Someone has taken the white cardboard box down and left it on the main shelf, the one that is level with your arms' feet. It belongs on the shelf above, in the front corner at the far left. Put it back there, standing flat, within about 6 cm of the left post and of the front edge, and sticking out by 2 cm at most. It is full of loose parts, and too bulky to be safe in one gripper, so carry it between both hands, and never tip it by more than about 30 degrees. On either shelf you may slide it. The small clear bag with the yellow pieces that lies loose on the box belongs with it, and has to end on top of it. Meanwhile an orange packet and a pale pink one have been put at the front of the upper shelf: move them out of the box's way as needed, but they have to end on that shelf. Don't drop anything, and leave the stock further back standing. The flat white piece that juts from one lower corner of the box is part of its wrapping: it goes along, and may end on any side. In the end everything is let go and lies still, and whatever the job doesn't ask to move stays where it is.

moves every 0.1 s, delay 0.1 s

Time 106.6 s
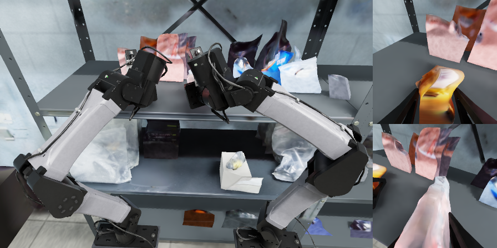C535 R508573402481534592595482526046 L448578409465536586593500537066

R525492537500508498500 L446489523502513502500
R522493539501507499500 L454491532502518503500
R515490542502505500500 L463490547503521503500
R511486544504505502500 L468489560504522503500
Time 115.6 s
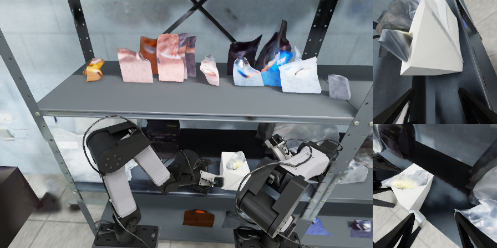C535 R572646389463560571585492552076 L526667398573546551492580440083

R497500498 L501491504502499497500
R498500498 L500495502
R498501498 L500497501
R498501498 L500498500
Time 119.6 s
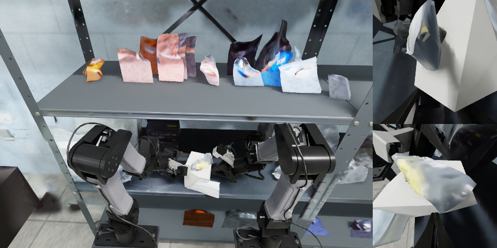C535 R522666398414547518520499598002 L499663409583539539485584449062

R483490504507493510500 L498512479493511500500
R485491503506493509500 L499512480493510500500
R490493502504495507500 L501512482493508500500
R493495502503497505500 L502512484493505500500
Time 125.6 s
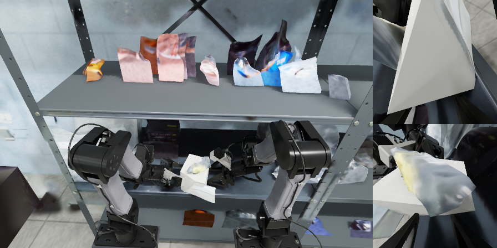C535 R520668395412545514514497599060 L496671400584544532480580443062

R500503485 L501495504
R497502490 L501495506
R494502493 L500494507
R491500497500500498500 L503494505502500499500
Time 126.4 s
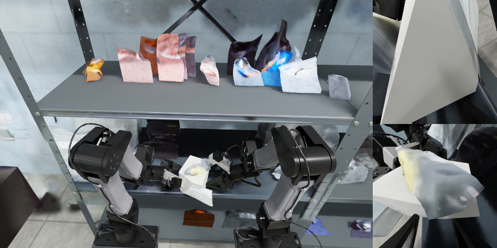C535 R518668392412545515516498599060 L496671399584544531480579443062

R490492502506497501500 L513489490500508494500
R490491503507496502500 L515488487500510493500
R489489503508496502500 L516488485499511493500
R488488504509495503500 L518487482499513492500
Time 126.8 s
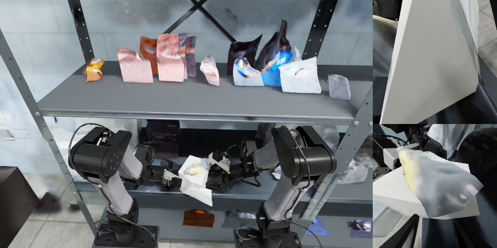C535 R518668392412544515516498599060 L496671399584544531480579443062

R488488504509495503500 L518487482499513492500
R489488504509496503500 L518486482499513492500
R489488504509496502500 L518486482499513492500
R489489504509496502500 L518486482499513492500
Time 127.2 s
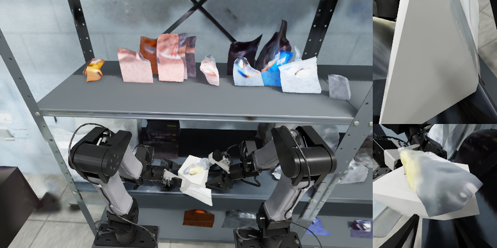C535 R517667392411544515516498599060 L496671399584544531480579443062

R489489504509496502500 L518486482499513492500
R489489504509496502500 L518487482499513492500
R490489504509496502500 L518486482499513491500
R490490504509496502500 L518486482499513491500
R490490504509496502500 L518486481499513491500
R491491505508496502500 L517488485499512492500
R492493506507497501500 L515489488499510493500
R493494510506497501500 L514489493499510494500
R494496513506497501500 L513490498499509494500
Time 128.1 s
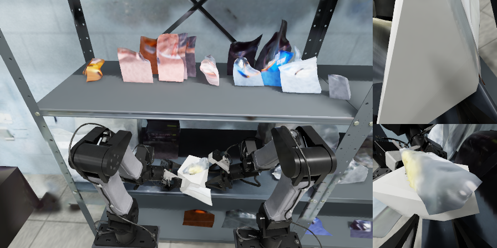C535 R517667392411543515516498599060 L496671399584544531480579443062

R494497517506497501500 L513490502499509494500
R495498521506498500500 L512488505500508494500
R497499522507499499500 L511487506501508495500
R499500524508500497500 L510487508502507495500
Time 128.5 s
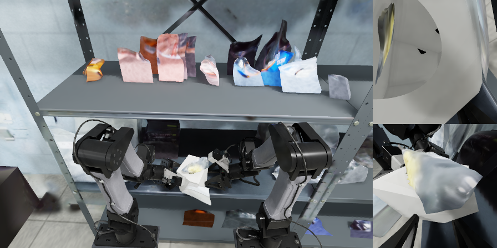C535 R516667393409541512513501599061 L496672401584545530480578441062

R500500521507501496500 L508488508502505496500
R502501519507502496500 L506489508503503497500
R505502517506503496500 L502490509503502498500
R508503517505503495500 L499492512503500500500
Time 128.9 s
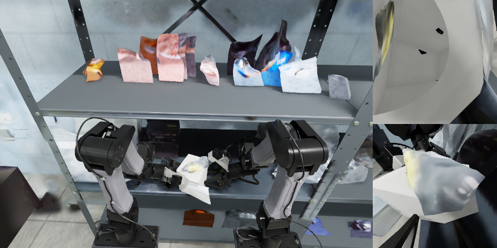C535 R516668394409540511513502599061 L496673402584545530479578441062

R513503516505503495500 L493492514503500499500
R519502515505503495500 L488492515503500500500
R523501508504503495500 L484489514504501500500
R524500502502503495500 L483488512504501501500
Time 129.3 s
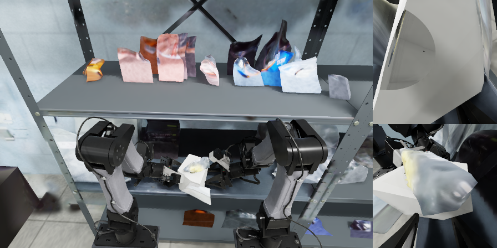C535 R518668395410541513513499599061 L495672404585544529480578440062

R521501495500502495500 L483489510504500502500
R516500491500502495500 L487487506504500502500
R512498490500502495500 L490486505505500502500
R509498489500502495500 L493486505505500503500
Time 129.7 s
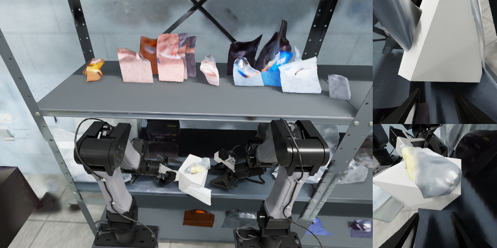C535 R523668395410542515515496599061 L492669404587542527481578441062

R509502487498503495500 L493486506505499503500
R510506486496504495500 L492486507505498503500
R510506487496504494500 L492486507505498503500
R510506489496504494500 L492488508505498503500
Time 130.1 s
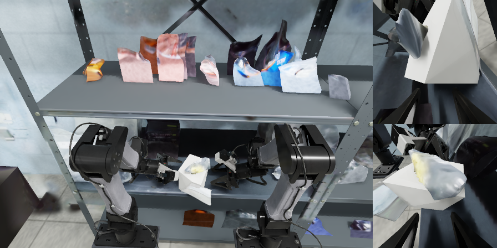C535 R523666392411542516515494599061 L492666402588541526480579443062

R509507492496504494500 L492491510504497503500
R509509494496504494500 L492493511504497503500
R509510495496504494500 L492493511504497504500
R509509496496504494500 L492493512505497504500
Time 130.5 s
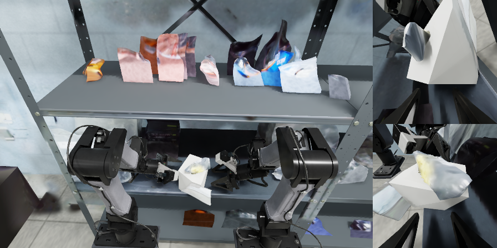C535 R523665391411542516515494599061 L492665401588541525480579442062

R509508497496504494500 L492493512505497504500
R509508497496504494500 L493495511504497503500
R508508497497503495500 L494499507502497503500
R506507497497502496500 L496502504501498503500
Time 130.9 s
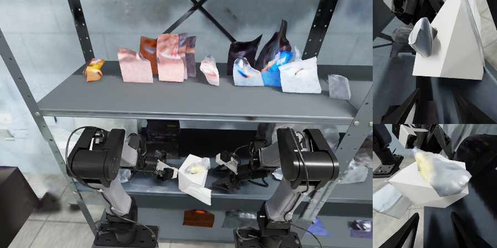C535 R524666390412544518517495598061 L491663404587540527480581445062

R503505498498501497500 L497502503501498502500
R501502499 L498501503
L499501502
hold
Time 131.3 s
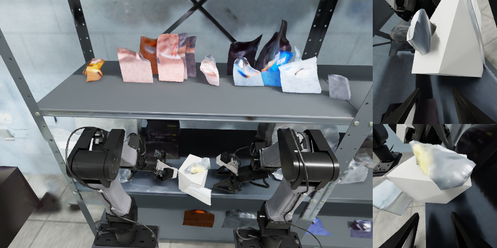C535 R525668390414547518519497598061 L490664404586542528479581445062

hold
hold
R497500497501502501494 L500502498501502500500
R495501493501504501494 L501506495501505500500
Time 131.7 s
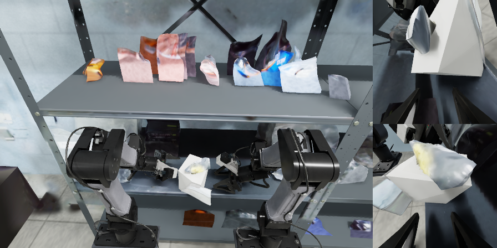C535 R525668389414547518519497598058 L490664404586542529479581445062

R491502491501506501500 L502509492500507500500
R488500496502508501500 L504512488499509499500
R485499503502507501500 L508509487498508498500
R486497510502506501500 L510505487498506497500
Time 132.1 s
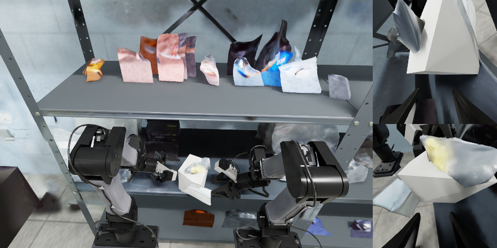C535 R523670383414548520522499597055 L490666404586544527475582448062

R489495515503505501500 L510502488497505497500
R490494516503504501500 L511502488497505497500
R490495513502504501500 L511503487497504497500
R489496512502503501500 L511503488497503497500
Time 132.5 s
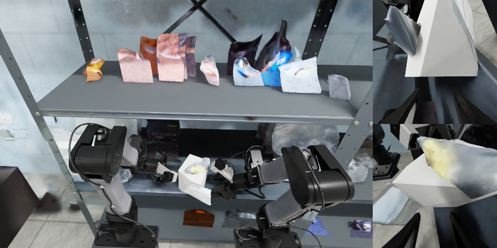C535 R520670384415548523525499597055 L491666403586543525473582449062

R492497510502502501500 L509503488496502497500
R493498510502502501500 L508503489496501497500
R492498509 L508503490496501498500
R493498508 L507503491497501498500
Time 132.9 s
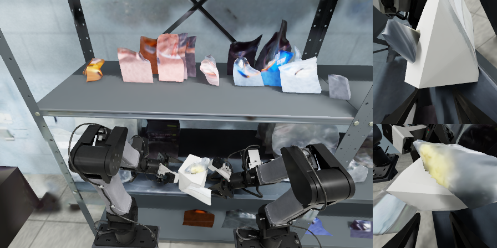C535 R518669385415548524526498597055 L493667401588542523474582449062

R495498508 L505503492497501499500
R497498507 L503503493497500499500
R497498506 L502504493497500499500
R497498506 L502504493497500499500
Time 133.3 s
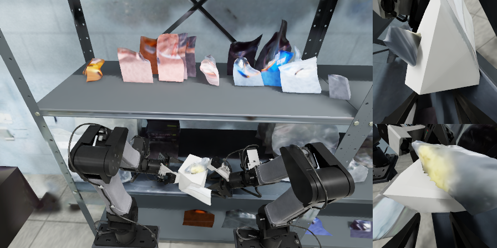C535 R517669386415548524526498596055 L494666401588542523474582450062

R497498506 L502504492497500499500
R497498505 L502503493497501499500
R498498504 L502501496
R498498503 L501500498
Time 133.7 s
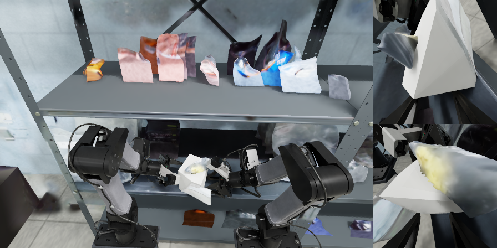C535 R517669387415547525527498596055 L494667400588542523474581448062

R499498503
R499498503
R499498503
R499498502
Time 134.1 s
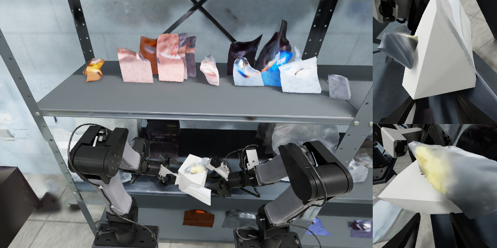C535 R517669387415547525527498596055 L494667400588542523474581448062

R500498502
R500498502
R500498502
R500498501
R500498501
R500498501
R500498501
R500498501
R500498501
R500498501
R500498501
R500498501
R498495503503499501500 L503499495498502499500
R497492505505499502500 L506498490497504497500
R496488507506498503500 L508497487497506496500
R495486508507498503500 L509496485496507495500
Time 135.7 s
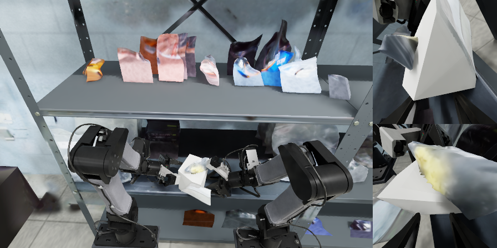C535 R516669387415547525527498596055 L494667400588542522474581448062

R494484509508498504500 L510495483495508494500
R494484509508498504500 L510495483496508494500
R493482510509497504500 L511495481495509493500
R492480511510497504500 L512494478494510492500
R491478512511497505500 L513493476494511491500
R491476512512496505500 L514493474493512491500
R491477512512496505500 L514493474493511491500
R491477512512496505500 L514493475493511491500
R491477512512497505500 L514493475493511491500
R491477512512497505500 L514493475493511491500
R491477512512497505500 L514493475493511491500
R491477512512496505500 L514493475493511491500
R491477512512496505500 L514493475493511491500
R491477512512496505500 L514493475493511491500
R491477512512497505500 L514493475493511491500
R491477512512497505500 L514493475493511491500
R488468507513494508500 L516489465491513489500
R485460502514492511500 L518485456489514488500
R485452496515491512500 L518477450490515487500
R485447492515490514500 L519471446490515487500
